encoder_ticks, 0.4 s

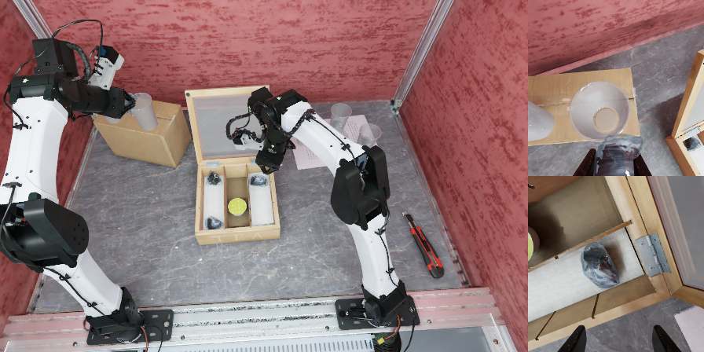R joints 31 127 121 -77 -4 -37, 388 -58 121, 7 13 -99, 93 -37 2, 49. L joints 7 104 114 -59 22 20, 471 295 302, 66 -29 -70, -39 -92 2, 27. Camera -114 -22 821, 55 -2 -83, -5 -100 -1
2400,3490,3427,1173,1998,1628,49,2123,3232,3350,1380,2296,2277,27

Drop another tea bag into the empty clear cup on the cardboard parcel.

2426,3528,3470,1110,2020,1617,49,2132,3241,3380,1447,2291,2230,0
